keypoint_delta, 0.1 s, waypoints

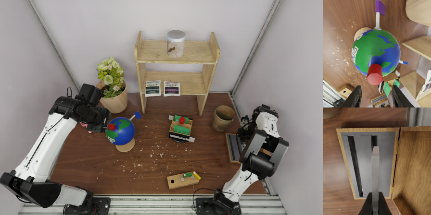R 447 801 415, 0 100 0, 99 0 -13, 6. L -248 611 409, 18 92 34, 17 -37 91, 47. Camera 883, 0 77 64, 100 0 0

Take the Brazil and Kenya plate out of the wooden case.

R486500493505500497492500492 L501501500499497504498501496
